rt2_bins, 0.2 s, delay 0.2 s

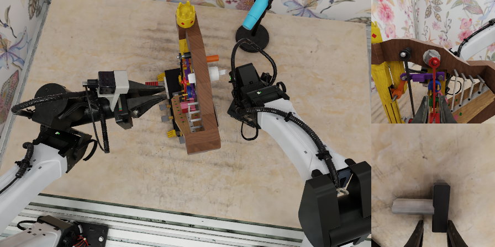R 406 -146 18, 22 -9 -97, -35 -94 1, 29. L 338 79 286, 33 -94 6, -94 -33 0, 14. Camera 159 1 764, 25 4 -97, 13 -99 -1

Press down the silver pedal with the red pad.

0 126 128 135 129 126 129 175 128 128 128 128 128 128 218
